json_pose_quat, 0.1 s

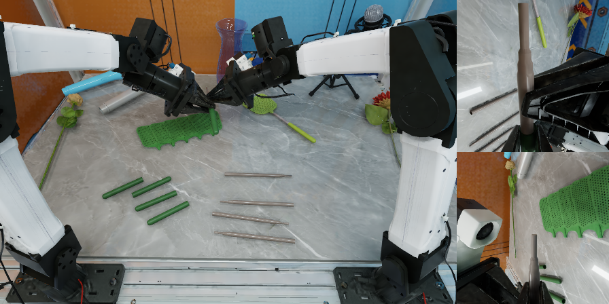R 383 44 161, 12 86 -49, 9 -50 -86, 9. L 344 51 160, 9 -81 -58, 11 -57 81, 13. Camera -157 -1 541, 68 1 -73, 1 -100 0
{"right": {"position": [0.383, 0.044, 0.161], "rotation": [0.500, -0.863, -0.006, -0.074], "gripper": 0.009}, "left": {"position": [0.344, 0.051, 0.160], "rotation": [0.458, 0.886, 0.069, 0.017], "gripper": 0.013}}

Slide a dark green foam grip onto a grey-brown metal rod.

{"right": {"position": [0.380, 0.044, 0.157], "rotation": [0.498, -0.864, -0.004, -0.066], "gripper": 0.000}, "left": {"position": [0.350, 0.053, 0.160], "rotation": [0.453, 0.888, 0.073, 0.029], "gripper": 0.011}}
